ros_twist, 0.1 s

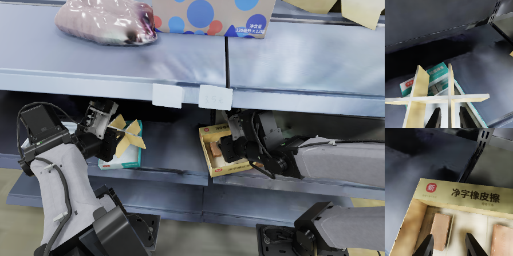R 250 -40 61, 60 40 -69, 48 -87 -9, 39. L 213 266 115, 79 -26 -55, -34 -94 -4, 24. Camera -125 41 574, 64 3 -77, 8 -100 2

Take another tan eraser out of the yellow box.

right_twist: {linear: {x: 0.002, y: 0.021, z: -0.023}, angular: {x: -0.07, y: 0.13, z: 0.01}}
right_gripper: {position: 0.041}
left_twist: {linear: {x: 0.000, y: 0.000, z: 0.000}, angular: {x: 0.00, y: 0.00, z: 0.00}}
left_gripper: {position: 0.023}
